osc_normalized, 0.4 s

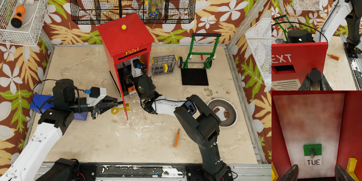R 484 53 187, 92 39 6, 40 -92 -3, 60. L 246 103 256, 17 -96 -21, -98 -18 0, 16. Camera -5 10 855, 45 2 -89, 1 -100 -2

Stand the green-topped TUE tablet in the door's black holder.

[0.017, 0.006, -0.008, 0.000, 0.003, -0.003, -0.30, 0.000, 0.000, 0.000, 0.000, 0.000, 0.000, 0.97]
